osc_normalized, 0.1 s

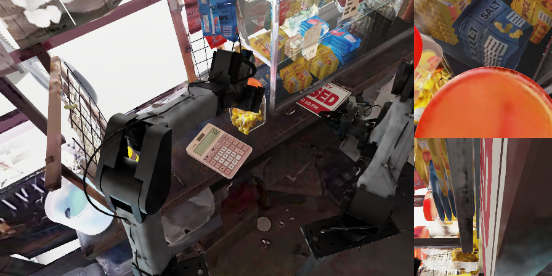R 342 -334 -1, 77 63 -4, -4 -2 -100, 2. L 402 -104 128, 53 -47 -70, -66 -75 0, 89. Camera -116 43 713, 57 -1 -82, -23 -96 -15

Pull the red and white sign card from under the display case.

[-0.028, -0.006, 0.008, -0.004, 0.000, -0.015, 1.00, -0.006, 0.004, 0.078, 0.002, 0.016, -0.001, -0.02]
